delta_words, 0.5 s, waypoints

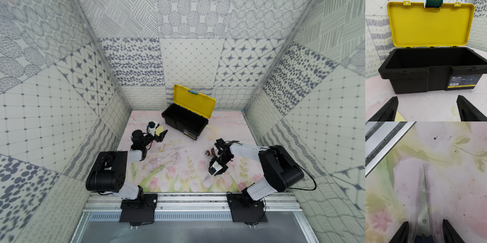R 207 781 205, -40 85 -34, -64 0 77, 44. L -142 628 448, 62 10 78, 78 -1 -63, 79. Camera 802, 0 78 63, 100 -1 0

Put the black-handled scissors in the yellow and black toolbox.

R left 3 down 15 near 3 tipaway 0 open 1 L right 0 tipaway 0 open 1
